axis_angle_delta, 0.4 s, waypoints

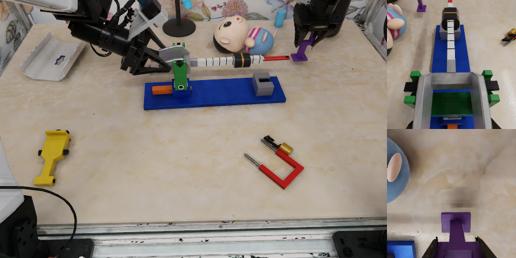R 508 -274 83, 18 0 -98, 4 -100 0, 40. L 393 91 115, 4 -86 -51, -100 -4 0, 56. Camera -111 36 481, 63 -1 -77, -2 -100 -1

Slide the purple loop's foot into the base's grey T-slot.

right position: -2.4 0.5 2.2; rotation: -0.02 0.04 1.00 19.9; gripper: 2.5
left position: 0.0 0.0 0.0; gripper: 4.1
